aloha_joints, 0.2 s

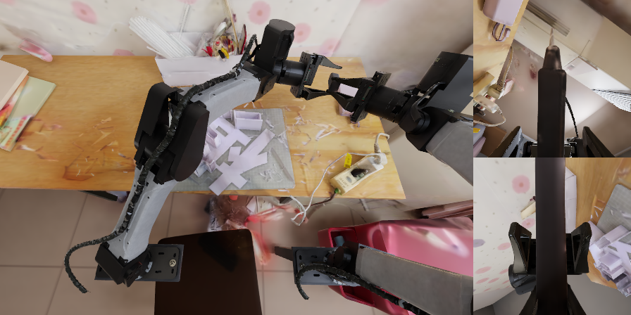R joints -17 83 51 0 -56 90, 393 -224 952, 69 66 -29, -50 15 -85, 25. L joints -36 144 120 7 56 -108, 442 -238 921, -4 -99 -16, 52 -16 84, 62. Camera 56 -1 1291, 40 1 -92, 2 -100 -1
[-0.621, 2.509, 2.099, 0.125, 0.973, -1.883, 0.66, -0.297, 1.447, 0.892, -0.006, -0.981, 1.564, 0.27]

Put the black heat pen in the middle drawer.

[-0.600, 2.467, 2.041, 0.139, 0.982, -1.872, 0.67, -0.335, 1.419, 0.897, -0.062, -1.018, 1.529, 0.00]
